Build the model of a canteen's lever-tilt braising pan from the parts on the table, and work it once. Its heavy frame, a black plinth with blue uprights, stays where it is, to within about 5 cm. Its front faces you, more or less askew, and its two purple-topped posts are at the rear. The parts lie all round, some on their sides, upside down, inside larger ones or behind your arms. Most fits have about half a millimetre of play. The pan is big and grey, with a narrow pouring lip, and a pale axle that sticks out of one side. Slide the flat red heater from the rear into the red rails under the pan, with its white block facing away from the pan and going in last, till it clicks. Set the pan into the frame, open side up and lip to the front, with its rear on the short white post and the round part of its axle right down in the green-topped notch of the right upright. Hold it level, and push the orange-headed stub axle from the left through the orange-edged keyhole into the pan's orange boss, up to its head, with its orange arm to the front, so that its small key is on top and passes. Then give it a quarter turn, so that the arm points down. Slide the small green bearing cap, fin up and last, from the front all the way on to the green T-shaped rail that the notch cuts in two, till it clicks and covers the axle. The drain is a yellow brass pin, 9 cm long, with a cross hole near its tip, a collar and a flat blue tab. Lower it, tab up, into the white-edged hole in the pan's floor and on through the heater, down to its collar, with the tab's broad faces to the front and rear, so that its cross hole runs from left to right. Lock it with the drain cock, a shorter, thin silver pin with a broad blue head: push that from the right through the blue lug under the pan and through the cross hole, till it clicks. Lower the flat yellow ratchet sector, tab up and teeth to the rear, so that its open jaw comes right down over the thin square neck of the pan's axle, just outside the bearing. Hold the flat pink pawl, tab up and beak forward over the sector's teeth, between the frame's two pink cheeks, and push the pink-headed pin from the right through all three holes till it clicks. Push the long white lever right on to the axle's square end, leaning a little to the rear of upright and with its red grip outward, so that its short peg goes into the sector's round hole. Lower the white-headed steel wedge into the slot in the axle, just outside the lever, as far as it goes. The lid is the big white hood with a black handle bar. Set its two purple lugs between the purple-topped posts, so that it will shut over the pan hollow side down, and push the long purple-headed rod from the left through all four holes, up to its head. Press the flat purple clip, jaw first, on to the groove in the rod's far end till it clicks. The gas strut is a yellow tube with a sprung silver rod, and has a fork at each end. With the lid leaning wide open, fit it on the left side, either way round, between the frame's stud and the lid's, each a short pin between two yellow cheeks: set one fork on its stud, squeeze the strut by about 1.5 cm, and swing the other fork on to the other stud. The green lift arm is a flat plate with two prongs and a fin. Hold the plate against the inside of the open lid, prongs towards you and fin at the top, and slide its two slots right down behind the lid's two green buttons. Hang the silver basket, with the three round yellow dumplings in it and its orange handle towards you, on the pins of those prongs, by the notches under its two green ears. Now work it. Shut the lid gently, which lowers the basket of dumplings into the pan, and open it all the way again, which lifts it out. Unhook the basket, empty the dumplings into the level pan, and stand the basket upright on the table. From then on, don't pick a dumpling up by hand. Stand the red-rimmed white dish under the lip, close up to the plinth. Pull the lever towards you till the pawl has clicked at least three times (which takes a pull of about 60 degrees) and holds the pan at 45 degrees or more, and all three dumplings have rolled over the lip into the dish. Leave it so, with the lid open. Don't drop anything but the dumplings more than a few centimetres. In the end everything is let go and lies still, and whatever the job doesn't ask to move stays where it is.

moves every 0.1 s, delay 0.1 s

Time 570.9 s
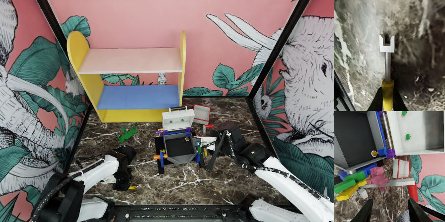C550 R546665349472567569510431571049 L450718309499599484507516598014

R455504509514479487500
R467500508512485491500
R467501507513485492500
R464502506514483491500
R469501504511486493500
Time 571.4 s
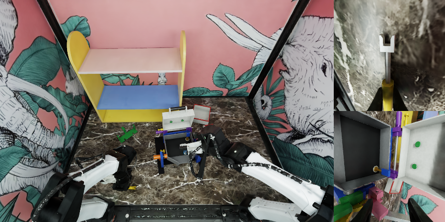C550 R532670350466565568482424563049 L450718309499599484507516598014

R466505503512484492500
R464505503514483492500
R458512500514480491500
R458517498513480490500
R471509499511486494500
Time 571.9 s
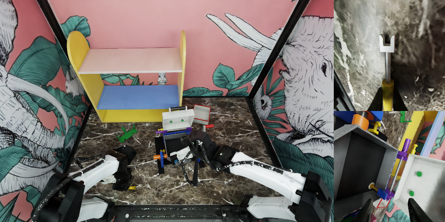C550 R519677349459563566459423548049 L450718309499599484507516598014

R474506498510487495500
R476504497510488496500
R475508496509488496500
R482507497507491497500 L499495497499500501490
R488501500505495499500 L497492494497500501490
